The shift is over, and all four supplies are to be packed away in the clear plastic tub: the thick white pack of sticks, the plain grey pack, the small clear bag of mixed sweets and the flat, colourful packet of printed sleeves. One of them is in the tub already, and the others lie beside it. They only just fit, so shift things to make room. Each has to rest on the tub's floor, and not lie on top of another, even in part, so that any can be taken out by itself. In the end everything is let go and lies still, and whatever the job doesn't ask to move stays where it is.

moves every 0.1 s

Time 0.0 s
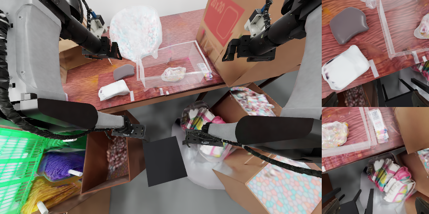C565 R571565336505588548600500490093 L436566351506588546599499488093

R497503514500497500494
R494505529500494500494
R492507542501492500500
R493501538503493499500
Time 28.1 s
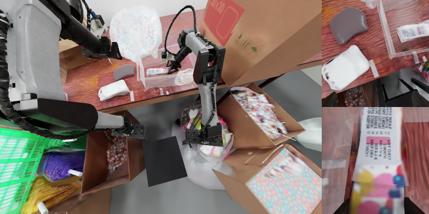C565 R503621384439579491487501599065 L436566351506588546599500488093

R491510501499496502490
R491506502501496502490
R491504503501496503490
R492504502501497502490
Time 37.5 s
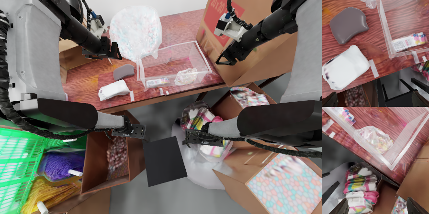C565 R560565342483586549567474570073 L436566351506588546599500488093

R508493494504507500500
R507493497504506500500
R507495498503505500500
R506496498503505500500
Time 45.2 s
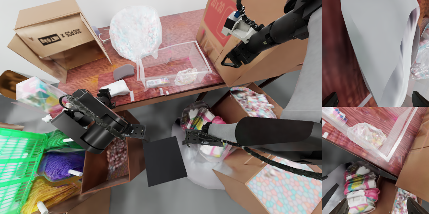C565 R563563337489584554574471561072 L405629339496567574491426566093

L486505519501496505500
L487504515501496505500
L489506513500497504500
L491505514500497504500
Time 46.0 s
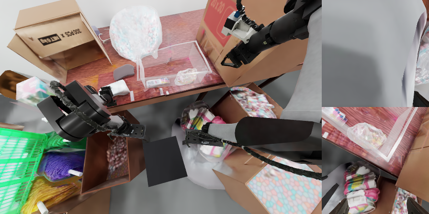C565 R563563337489584554574471561072 L404633346494566575490425565093

L491496513500498504500
L490495514500498504500
L490494514500498504500
L490494511500498504500
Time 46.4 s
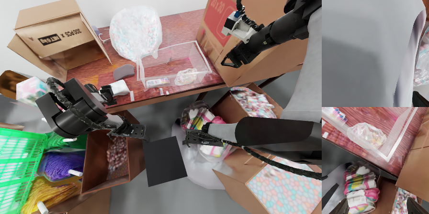C565 R564563337489584554574471561072 L403633348494566575490425566093

L490495508500498504500
L491495506500498503500
L492496506500498503500
L492496505500499503500
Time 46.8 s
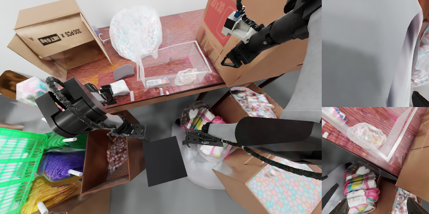C565 R564563337489584554574471561072 L403633349493566575490425565093

L492496505500499503500
L494496505500499503500
L496497503
L497498502
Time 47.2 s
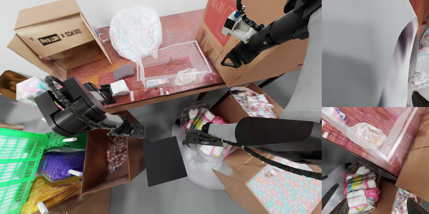C565 R564563337489584554574471561072 L402633350491566574491425566093

L498497502
L498497502
L498497502
L498497502
L499497502
L499498502
L499498501
L499498501
L499498501
L499498501
L499498501
L499498501
L500498501
L500498501
L500498501
L499498501
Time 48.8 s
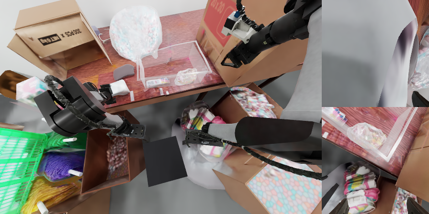C565 R564563337489584554574471561072 L401633350491567574491425566093

L500498501501501501460
L500498501501501501460
L500497502501501501460
L500497502501501501460
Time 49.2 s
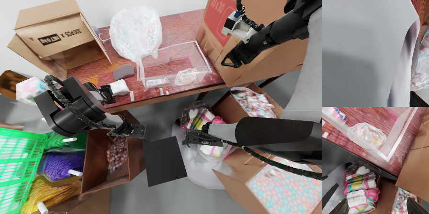C565 R564563337489584554574471561072 L401633350491567574491426566085

L500497502501501501460
L500497502
L500497502
L500497502
L500497502
L499497502
L499497502
L500497502
L500498502
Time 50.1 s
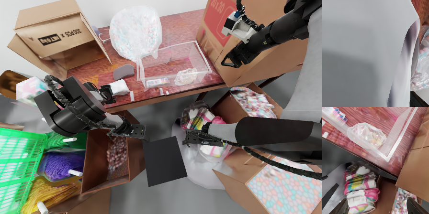C565 R564563337489584554574471561072 L401633350491567574492426566085

L500484501
L500470500
L502455501
L502444503
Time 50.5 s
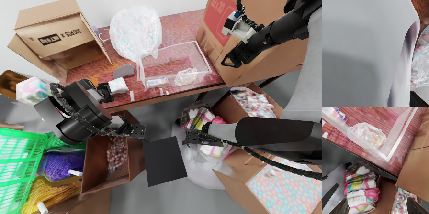C565 R564563337489584554574471561072 L401625350490567574493426566085

L506438504501501500490
L511437502
L515437501499501496490
L517436500499501495490
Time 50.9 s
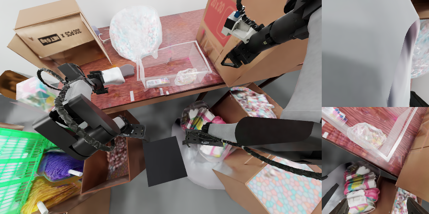C565 R564563337489584554574471561072 L404603353492565576498424565085

L521441502499500495490
L525446505499500495490
L533456509499500496490
L537463511499499496490
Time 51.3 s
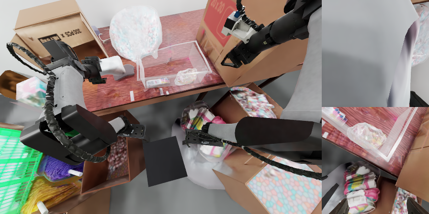C565 R564563337489584554574471561072 L413586357497565576501424565085

L536473514500497496490
L533480515501495497490
L525484516502493498490
L522487519503493499490
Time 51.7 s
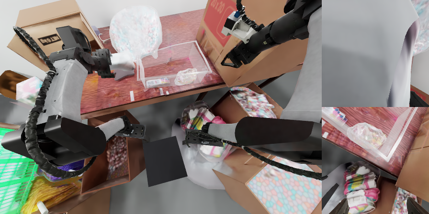C565 R564563337489584554574471561072 L429583361503567574503426567085

L521487523504492499490
L524487526505492499490
L514485523507492500490
L513481526509491500490
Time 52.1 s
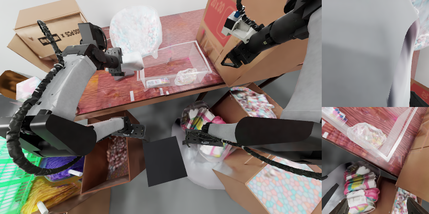C565 R564563337489584554574471561072 L441585364507571570505429571085

L516478530510491500490
L521477535511491500490
L516477530512492499490
L517477529512492499490
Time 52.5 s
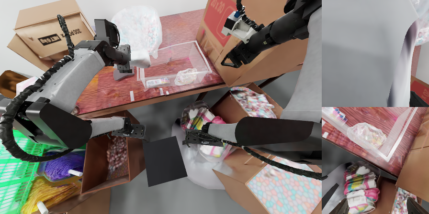C565 R564563337489584554574471561072 L451586369508571570507429570085

L518477530511492499490
L522477535511491500490
L517477531512492499490
L518478530512492498490
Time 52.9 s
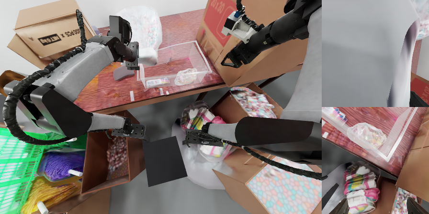C565 R564563337489584554574471561072 L461586374509570570509429570085

L518477531512491498490
L523476535512491499490
L517476531512491499490
L519477530512492498490
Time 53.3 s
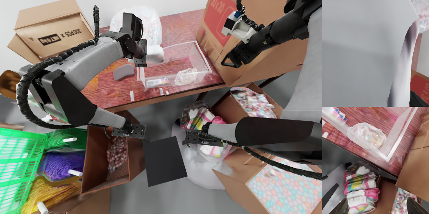C565 R564563337489584554574471561072 L471586380511570571510428569085

L519477531511491498490
L524477535511491498490
L517478530511491498490
L518479528511492498490
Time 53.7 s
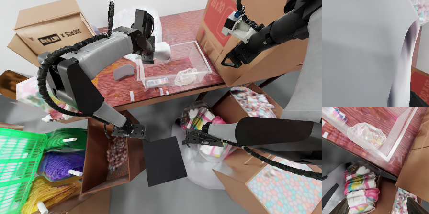C565 R564563337489584554574471561072 L481586385512569571511428568085

L519480529511491498490
L524480534511491499490
L516481528511491498490
L517482527510492498490
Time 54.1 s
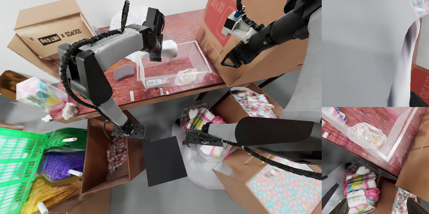C565 R564563337489584554574471561072 L492587391514568572512427567085

L518481528510491498490
L524481533511491498490
L528484533510491499490
L529488530509492499490
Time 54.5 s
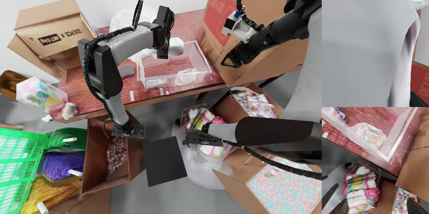C565 R564563337489584554574471561072 L503588397515566573513425565085

L527488530509492499490
L524489529509492499490
L522489529508491499490
L519488528508491499490
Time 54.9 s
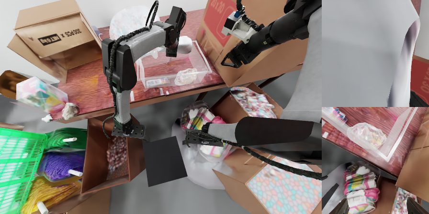C565 R564563337489584554574471561072 L516590404518565574514424564085

L509486522508490499490
L505486518507490500490
L502485517507490500490
L502484519507490500490
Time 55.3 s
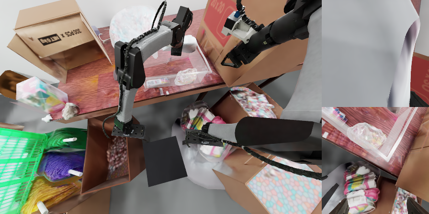C565 R564563337489584554574471561072 L524591408519565574514424563085

L500485517507490500490
L498487515507491500490
L496487513507490500490
L495486513507490500490
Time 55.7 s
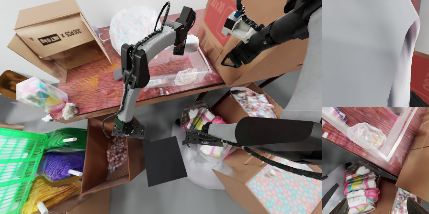C565 R564563337489584554574471561072 L527592410519565574514424563085

L495484514507490500490
L495483514507491500490
L494484513507491500490
L491484511507490500490
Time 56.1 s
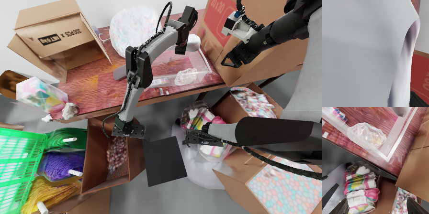C565 R564563337489584554574471561072 L530592412520564574514423563085

L489485509507490500490
L488484508507490500490
L488484509507490500490
L487483509507490500490
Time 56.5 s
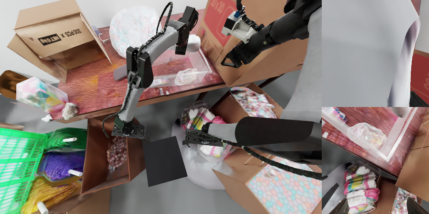C565 R564563337489584554574471561072 L530592411519565574515424563085

L487483510507490499490
L488484509507491499490
L490486508506492500490
L492487507506494500490
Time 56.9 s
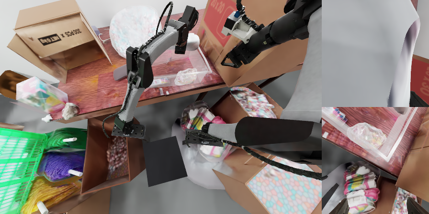C565 R564563337489584554574471561072 L528591413515563577511422561085

L495488506505496499490
L497492504503498499490
L499495501
L500497500
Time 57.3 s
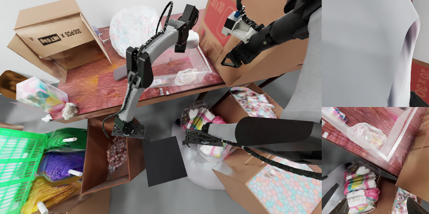C565 R564563337489584554574471561072 L527589414513560579509420559085

L500497500
L502512501497501500490
L504528502494501501490
L505533502493501501490
L507548503490501502490
L507558503487502502490
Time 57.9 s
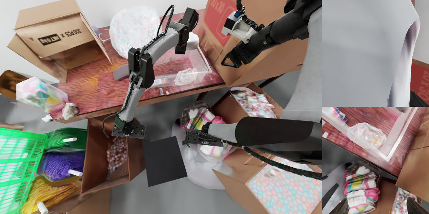C565 R564563337489584554574471561072 L528594415512561578509421561085

L506555501487502502490
L504558499487501502490
L502558498488500502490
L501546498491500502490
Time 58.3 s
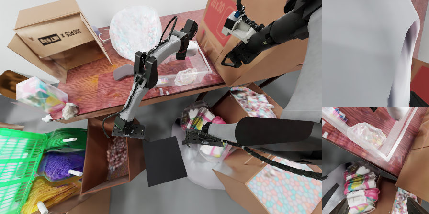C565 R564563337489584554574471561072 L530607416511567574509426566085

L501549499492499501490
L502552500493498501490
L501549499494498501490
L501554499493498502490
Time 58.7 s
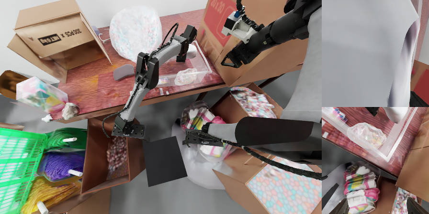C565 R564563337489584554574471561072 L531613417510567573506426567085

L500554497493498503490
L500549498494498503490
L499545498495499504490
L498540498495499504490
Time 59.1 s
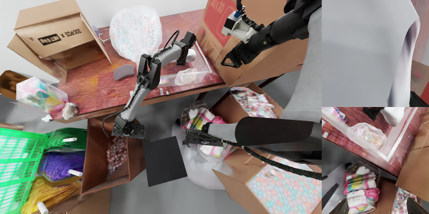C565 R564563337489584554574471561072 L532621418510568572504427568085

L497537497495499504490
L496533496495499504490
L496532496495500504490
L496532497495500504490
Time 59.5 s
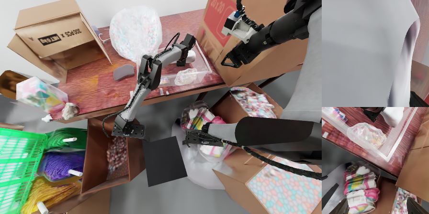C565 R564563337489584554574471561072 L533623419510568573504427568085

L496535497495500505490
L497538496495500505490
L497536496495500505490
L496531495495500505490
